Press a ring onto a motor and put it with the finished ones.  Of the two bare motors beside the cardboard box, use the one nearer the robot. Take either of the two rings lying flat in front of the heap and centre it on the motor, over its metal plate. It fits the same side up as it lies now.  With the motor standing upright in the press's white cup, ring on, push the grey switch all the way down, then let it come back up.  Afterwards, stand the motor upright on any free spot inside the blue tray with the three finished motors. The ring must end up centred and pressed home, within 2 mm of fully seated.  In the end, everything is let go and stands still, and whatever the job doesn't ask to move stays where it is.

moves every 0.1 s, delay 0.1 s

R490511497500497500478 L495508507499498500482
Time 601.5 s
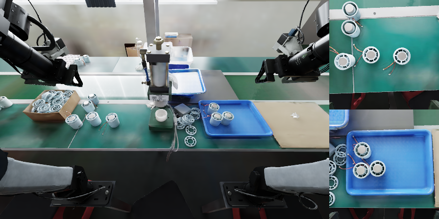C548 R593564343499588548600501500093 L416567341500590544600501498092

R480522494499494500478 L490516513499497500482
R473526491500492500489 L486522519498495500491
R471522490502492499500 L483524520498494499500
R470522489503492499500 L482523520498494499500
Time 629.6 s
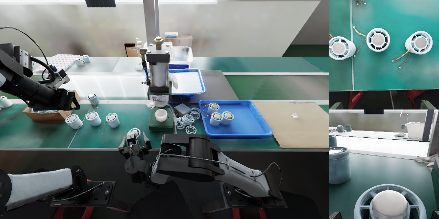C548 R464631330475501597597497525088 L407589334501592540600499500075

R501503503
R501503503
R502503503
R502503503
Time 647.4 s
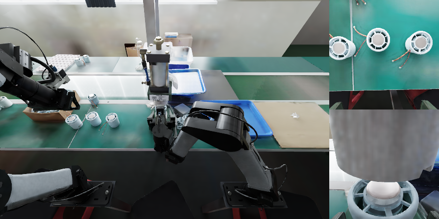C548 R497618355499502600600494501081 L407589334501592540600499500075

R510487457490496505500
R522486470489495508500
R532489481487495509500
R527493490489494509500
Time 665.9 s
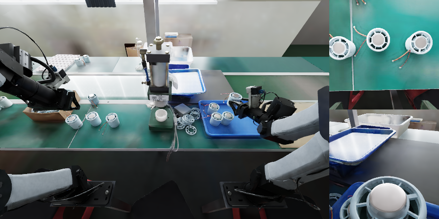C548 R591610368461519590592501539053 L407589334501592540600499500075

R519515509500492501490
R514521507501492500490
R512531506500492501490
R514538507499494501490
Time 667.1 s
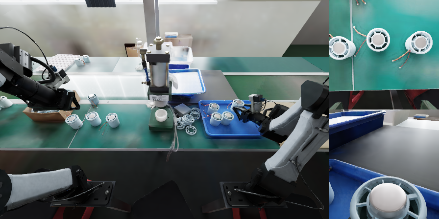C548 R602628375456519588589500545053 L407589334501592540600499500075

R498519497498498502490
R498519497498498502490
R498519497498498502490
R499515497499498502490
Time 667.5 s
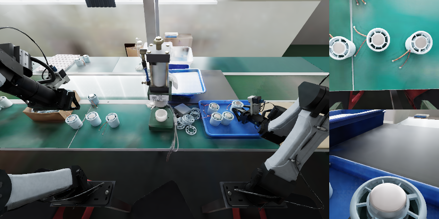C548 R602630374456519588589501545053 L407589334501592540600499500075

R499512498
R499511498499498502490
R498511497498498502490
R498511496498498502490
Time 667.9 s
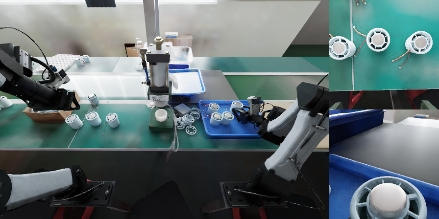C548 R603631375456518588589500545053 L407589334501592540600499500075

R498511496498498502490
R498509497499498502490
R498505498
R499502499
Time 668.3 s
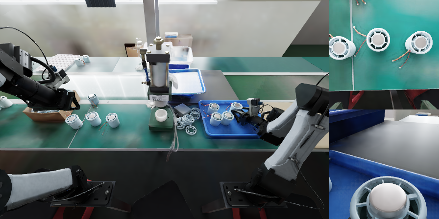C548 R602633374454519587589501546053 L407589334501592540600499500075

R499502499
R499502499
hold
hold
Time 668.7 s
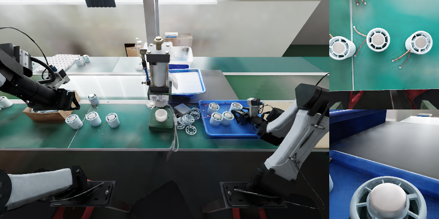C548 R602633374454518587588501547053 L407589334501592540600499500075

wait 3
R500502500499500500530
R500502500499500500530
R500501500499500500518
hold
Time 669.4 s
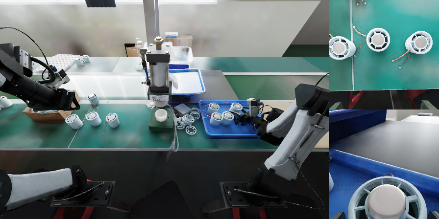C548 R602633374453519587588502547082 L407589334501592540600499500075

hold
hold
R503486495499500498500
R506473490497500497500
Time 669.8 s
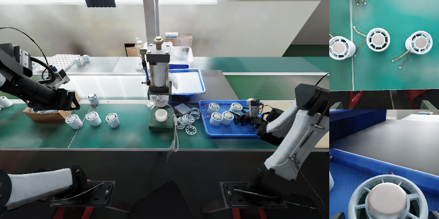C548 R602635373453521586588505547082 L407589334501592540600499500075

R510457486497500494500
R511448483499500491500
R512445479498499487500
R514443477496498485500
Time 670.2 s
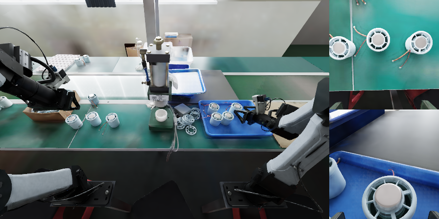C548 R604626367453532583588514544082 L407589334501592540600499500076

R520437479497497480500
R524435481498496477500
R520454491503496479500
R515474500507497481500
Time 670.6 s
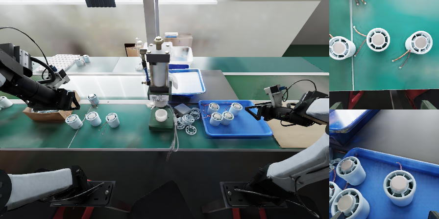C548 R609608358455547576588513545082 L407589334501592540600499500076

R507490501505498489500
R503494500502499494500
R502493500502500496500
R503492501502500496500
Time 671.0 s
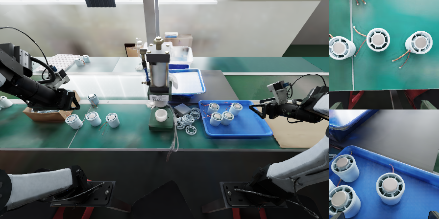C548 R610607358456548576588506547082 L407589334501592540600499500076

R503492501502501497500
R502493501502501498500
R501495500
R501498501
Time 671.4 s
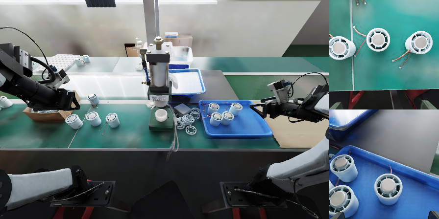C548 R610606358458548577588502547082 L407589334501592540600499500076

hold
hold
hold
hold
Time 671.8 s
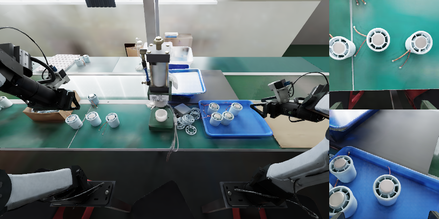C548 R611605358458548577588501547082 L407589334501592540600499500076

hold
hold
hold
hold
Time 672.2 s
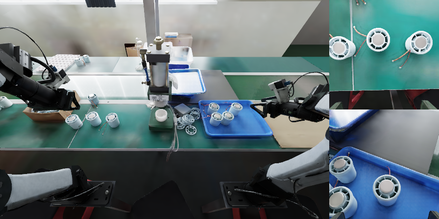C548 R611605358458548577588502547082 L407589334501592540600499500076

hold
hold
hold
hold
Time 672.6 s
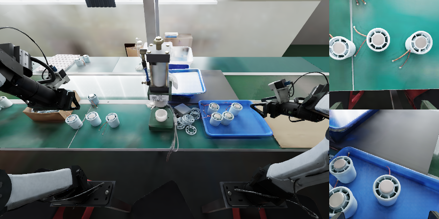C548 R611605358458548577588502547082 L407589334501592540600499500076

hold
hold
hold
hold
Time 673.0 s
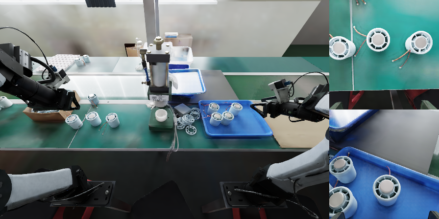C548 R611605358458548577588502547082 L407589334501592540600499500076

done
